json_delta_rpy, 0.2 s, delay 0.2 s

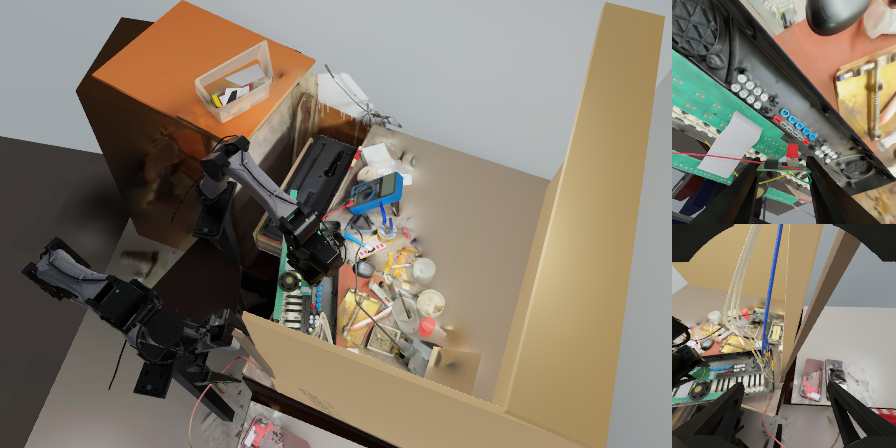R 275 -275 407, 85 0 -53, 0 -100 1, 92. L 345 18 178, 4 -3 -100, 78 -63 5, 50. Camera 504 -511 1355, -9 51 -86, 99 17 0

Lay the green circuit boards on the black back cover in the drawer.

{"left": {"position": {"x": -18.7, "y": 48.3, "z": -0.2}, "rotation": {"roll": 0.5, "pitch": -0.3, "yaw": -2.1}, "grip": 0.48}}
